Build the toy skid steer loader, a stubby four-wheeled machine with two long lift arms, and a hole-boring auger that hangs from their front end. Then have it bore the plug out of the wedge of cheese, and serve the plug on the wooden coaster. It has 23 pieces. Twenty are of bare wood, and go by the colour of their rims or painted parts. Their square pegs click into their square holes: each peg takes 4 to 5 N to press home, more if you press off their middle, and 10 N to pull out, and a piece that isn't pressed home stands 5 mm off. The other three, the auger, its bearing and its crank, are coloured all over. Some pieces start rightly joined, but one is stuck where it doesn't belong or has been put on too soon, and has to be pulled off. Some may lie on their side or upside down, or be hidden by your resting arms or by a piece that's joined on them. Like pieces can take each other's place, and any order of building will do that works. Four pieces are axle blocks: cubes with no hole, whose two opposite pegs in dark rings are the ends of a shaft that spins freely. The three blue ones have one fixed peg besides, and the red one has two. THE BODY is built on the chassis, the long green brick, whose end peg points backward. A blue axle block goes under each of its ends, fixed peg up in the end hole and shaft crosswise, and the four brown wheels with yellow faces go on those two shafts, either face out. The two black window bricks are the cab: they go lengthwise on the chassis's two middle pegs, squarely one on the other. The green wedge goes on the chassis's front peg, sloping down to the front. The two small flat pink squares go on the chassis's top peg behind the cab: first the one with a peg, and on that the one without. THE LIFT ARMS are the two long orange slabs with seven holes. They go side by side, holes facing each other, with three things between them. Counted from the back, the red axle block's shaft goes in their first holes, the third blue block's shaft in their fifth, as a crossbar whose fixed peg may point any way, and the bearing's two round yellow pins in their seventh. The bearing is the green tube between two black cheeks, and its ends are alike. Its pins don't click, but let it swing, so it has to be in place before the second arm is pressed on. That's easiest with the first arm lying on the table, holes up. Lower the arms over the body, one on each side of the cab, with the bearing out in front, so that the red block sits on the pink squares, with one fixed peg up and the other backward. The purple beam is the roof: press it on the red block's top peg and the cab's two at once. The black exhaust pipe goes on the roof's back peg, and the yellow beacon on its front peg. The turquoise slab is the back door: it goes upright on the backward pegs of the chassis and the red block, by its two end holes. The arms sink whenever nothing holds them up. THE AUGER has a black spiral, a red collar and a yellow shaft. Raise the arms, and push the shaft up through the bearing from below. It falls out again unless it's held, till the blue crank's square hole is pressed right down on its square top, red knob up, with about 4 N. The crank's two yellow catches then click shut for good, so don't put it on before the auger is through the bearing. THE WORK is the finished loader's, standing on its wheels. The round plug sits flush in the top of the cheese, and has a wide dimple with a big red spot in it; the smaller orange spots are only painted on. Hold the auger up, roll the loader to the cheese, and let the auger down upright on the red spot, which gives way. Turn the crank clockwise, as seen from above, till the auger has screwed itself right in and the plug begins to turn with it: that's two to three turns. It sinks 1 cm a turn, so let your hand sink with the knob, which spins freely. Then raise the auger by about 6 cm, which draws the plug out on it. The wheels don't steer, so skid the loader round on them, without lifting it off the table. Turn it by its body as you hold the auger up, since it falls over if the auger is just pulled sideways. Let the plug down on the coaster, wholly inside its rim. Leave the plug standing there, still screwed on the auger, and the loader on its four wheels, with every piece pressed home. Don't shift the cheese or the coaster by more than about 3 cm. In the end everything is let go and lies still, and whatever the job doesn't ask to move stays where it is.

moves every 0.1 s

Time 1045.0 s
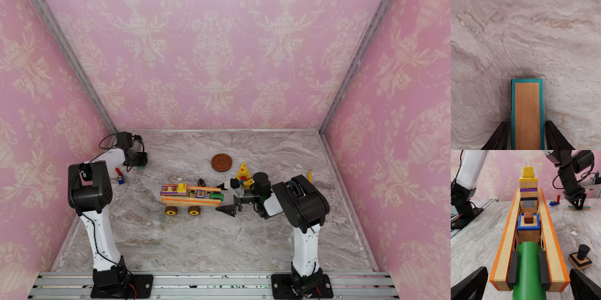C550 R490695352401511501501502600092 L396715415502586550600499497041

R496495502
R497495502
R498496502
R499497502
R500498501
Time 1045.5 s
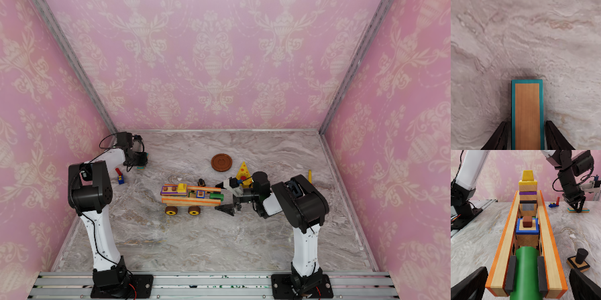C550 R489694353401511501501500600092 L396715415502586551600499497041

hold
hold
hold
R500500500500500500468 L499499500500500500480
R500500500500500500468 L500499500500500500480
R500500500500500500483 L500499501500500500489
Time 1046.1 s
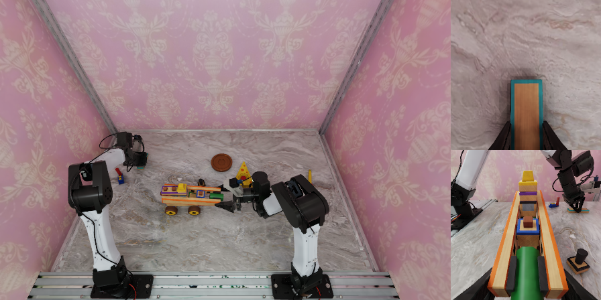C550 R489694353401511501501500600067 L396715415502586551600499497031

R500500500500500500494 L500499501500500500491
R500500500500500500494 L500499500500500500491
R500500500500500500494 L500499500500500500491
R500499500500500500504
hold
L500486501
L500474500
L502466496495495495490
L504463490491491491490
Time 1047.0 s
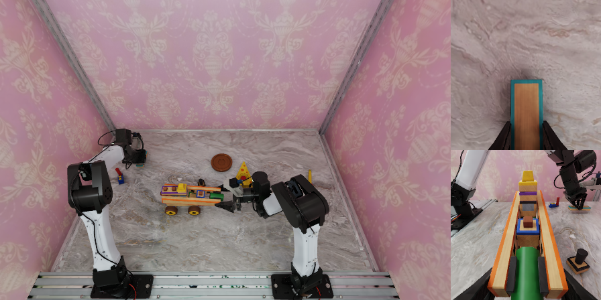C550 R489694353401511501501500600067 L396710416502587549600498499031

L508464481487487487490
L512472471483486484490
L516482462480485481490
L518486458479485480490
L520489457479485480490
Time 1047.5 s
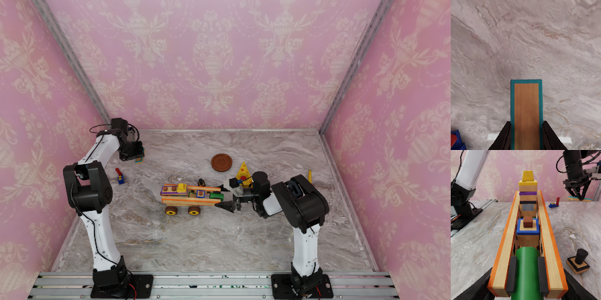C550 R489694353401511501501500600067 L399699410509592537597483518031

L520489456479484480490
L519488457479484480490
L519487457480484480490
L520487457480484480490
L521488456480484480490
